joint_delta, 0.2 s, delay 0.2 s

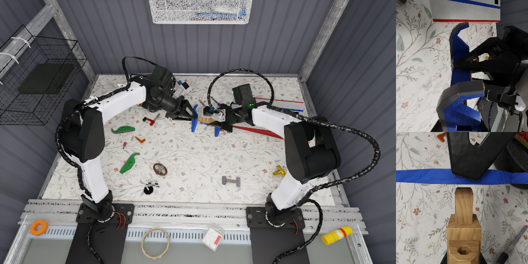R joints 20 94 58 -17 -39 -64, 337 -72 118, 23 75 -62, 94 -2 33, 22. L joints -27 108 87 -43 49 -19, 326 -3 163, -9 -80 -60, -29 -55 78, 33. Camera -189 -47 818, 56 3 -83, 3 -100 -1

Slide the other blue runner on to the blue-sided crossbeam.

R500500500500501500478 L500499497504489494467
